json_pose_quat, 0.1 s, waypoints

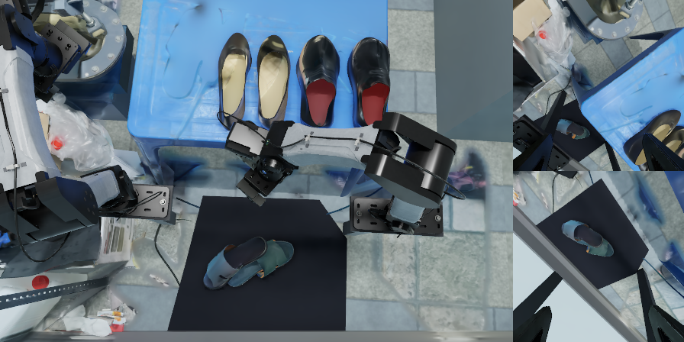R 57 -5 498, -20 11 -97, 77 -60 -23, 92. L 221 382 719, 25 5 -97, 80 -57 18, 86. Camera -104 4 1455, 20 1 -98, 6 -100 0
{"right": {"position": [0.057, -0.005, 0.498], "rotation": [0.096, -0.891, -0.439, 0.066], "gripper": 0.092}, "left": {"position": [0.221, 0.382, 0.719], "rotation": [0.038, 0.877, 0.464, 0.123], "gripper": 0.086}}

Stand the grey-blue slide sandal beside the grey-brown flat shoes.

{"right": {"position": [0.035, -0.006, 0.459], "rotation": [0.103, -0.850, -0.508, 0.094]}, "left": {"position": [0.220, 0.380, 0.725], "rotation": [0.040, 0.881, 0.452, 0.137], "gripper": 0.087}}
